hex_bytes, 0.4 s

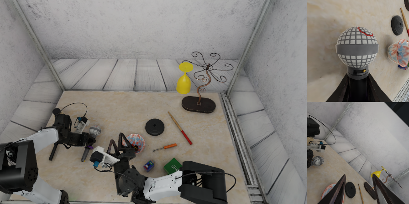R -146 612 343, -26 -16 95, 71 -71 7, 60. L -337 836 460, 49 81 32, 87 -43 -23, 31. Camera 895, 0 75 66, 100 1 0

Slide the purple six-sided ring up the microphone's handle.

8008008008008008005F17D27C086880680780DD2E
